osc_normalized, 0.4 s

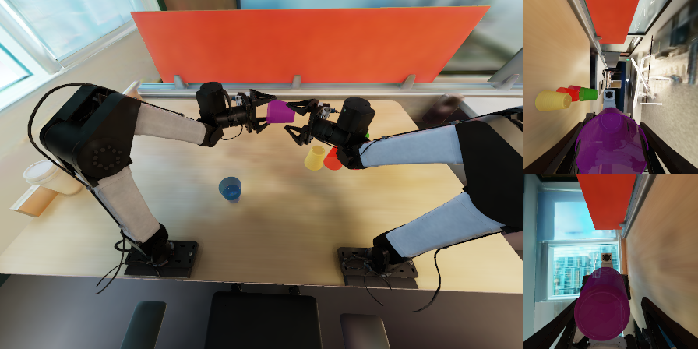R 371 -61 234, 55 83 -3, -4 -1 -100, 80. L 398 -6 243, 34 -94 -2, 2 -1 100, 74. Camera -86 -1 567, 58 4 -82, 4 -100 -2

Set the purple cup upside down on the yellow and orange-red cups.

[0.003, 0.001, 0.000, 0.000, 0.000, 0.000, -0.34, -0.004, -0.001, 0.012, -0.004, -0.009, -0.005, -0.45]
